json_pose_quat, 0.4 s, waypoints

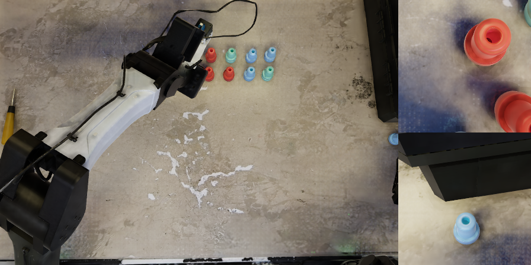R 227 -430 66, 80 -13 -59, -18 -98 -3, 40. L 449 21 29, 38 -25 -89, -54 -84 1, 25. Camera 155 11 752, 21 -1 -98, -2 -100 1
{"right": {"position": [0.227, -0.430, 0.066], "rotation": [0.030, 0.887, -0.088, 0.452], "gripper": 0.040}, "left": {"position": [0.449, 0.021, 0.029], "rotation": [0.067, 0.934, -0.273, 0.221], "gripper": 0.025}}

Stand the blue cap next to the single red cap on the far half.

{"right": {"position": [0.233, -0.433, 0.071], "rotation": [0.040, 0.879, -0.079, 0.469]}, "left": {"position": [0.449, 0.022, 0.026], "rotation": [0.066, 0.935, -0.271, 0.221], "gripper": 0.014}}
